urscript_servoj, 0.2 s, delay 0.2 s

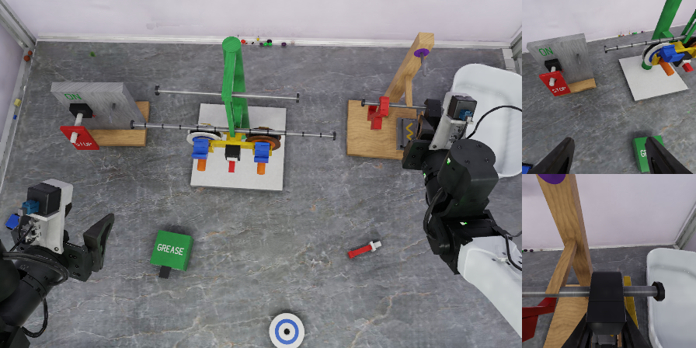R joints 5 95 47 27 9 3, 477 -285 164, 93 -7 -35, -7 -100 0, 22. L joints 1 44 39 -28 15 9, 281 270 216, 82 -22 -53, -26 -97 0, 66. Camera 142 2 817, 33 1 -94, 3 -100 0
servoj([0.0937, 1.6619, 0.8202, 0.4777, 0.1586, 0.0565]) # right
rq_move(195) # right
servoj([0.0254, 0.7752, 0.6802, -0.4816, 0.2594, 0.1530]) # left
rq_move(72) # left

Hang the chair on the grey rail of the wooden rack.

servoj([0.0939, 1.6645, 0.8202, 0.4823, 0.1589, 0.0568]) # right
rq_move(118) # right
servoj([0.0254, 0.7752, 0.6802, -0.4818, 0.2611, 0.1530]) # left
rq_move(73) # left
